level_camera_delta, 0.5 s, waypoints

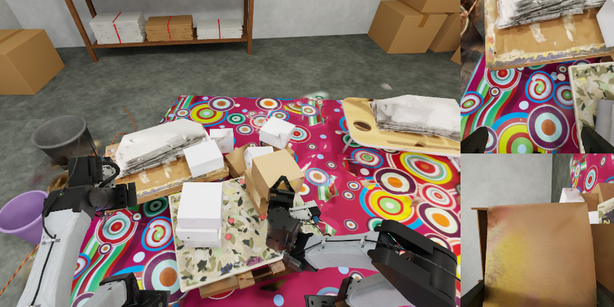R 152 612 420, 22 3 97, 2 100 -4, 80. L -351 601 382, -11 82 56, 98 0 19, 92. Camera 1026, -1 73 68, 100 2 0

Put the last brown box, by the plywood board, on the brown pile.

R500516500499497499512 L500500500500501500501
